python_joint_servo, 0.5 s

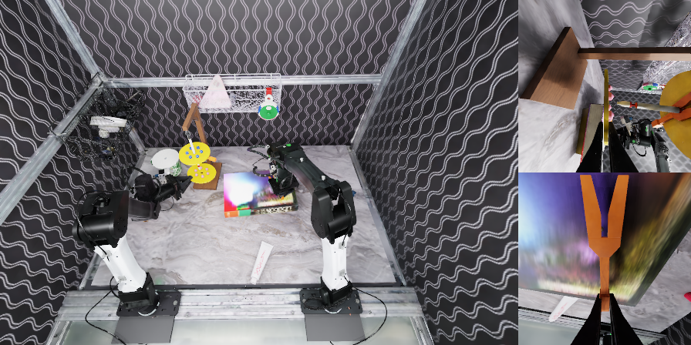R joints 22 116 103 -77 0 3, 360 -158 117, -1 1 -100, 32 -95 -1, 12. L joints 7 110 43 51 51 -79, 448 229 116, 70 -69 -18, 13 -12 98, 5. Camera -126 -70 867, 63 0 -78, -1 -100 -1
right.servo_j([0.386, 2.033, 1.795, -1.345, -0.005, 0.045])
right.gripper.move(0.012)
left.servo_j([0.122, 1.921, 0.756, 0.892, 0.882, -1.378])
left.gripper.move(0.005)

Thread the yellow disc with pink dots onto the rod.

right.servo_j([0.402, 2.047, 1.767, -1.305, -0.005, 0.042])
right.gripper.move(0.000)
left.gripper.move(0.000)
